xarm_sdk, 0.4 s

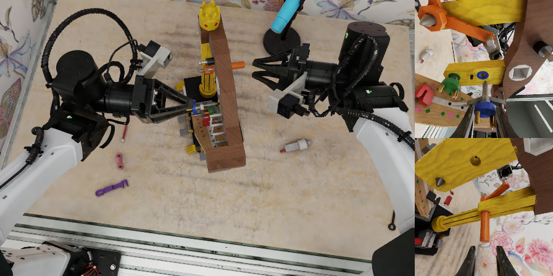R 448 -62 247, 14 97 -22, 45 13 89, 23. L 343 66 271, 4 -100 -3, -9 -4 99, 25. Camera 159 1 764, 25 4 -97, 13 -99 -1
right.set_servo_cartesian([447.7, -61.5, 246.5, 103.8, -24.3, 166.0])
right.set_gripper_position(217)
left.set_servo_cartesian([343.3, 65.9, 270.8, 91.9, -5.5, 2.0])
left.set_gripper_position(229)

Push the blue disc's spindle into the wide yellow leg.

right.set_servo_cartesian([447.6, -61.7, 246.6, 103.8, -24.3, 166.0])
right.set_gripper_position(211)
left.set_servo_cartesian([347.3, 64.2, 267.9, 92.0, -5.2, 2.5])
left.set_gripper_position(0)
